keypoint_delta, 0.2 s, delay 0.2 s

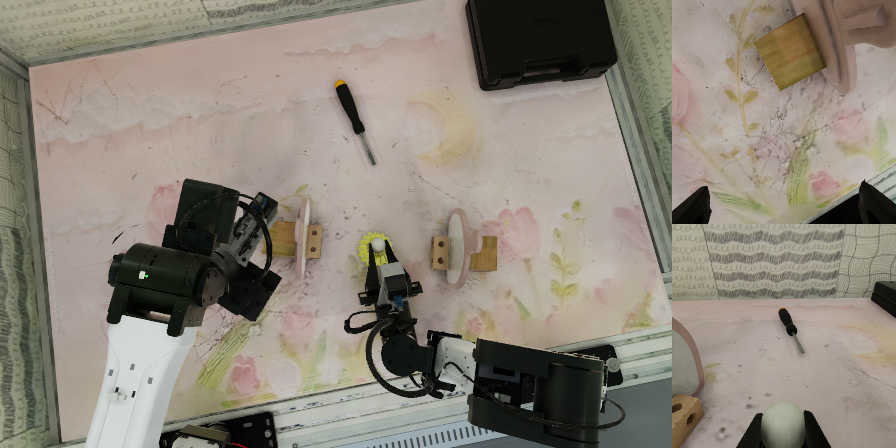R 73 762 71, -19 7 98, 98 0 19, 24. L -142 654 29, 5 100 8, 85 0 -53, 89. Camera 832, 0 99 15, 100 0 0

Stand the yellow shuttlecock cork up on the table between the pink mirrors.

R500500500475499495526499505 L500500500504500497496500502
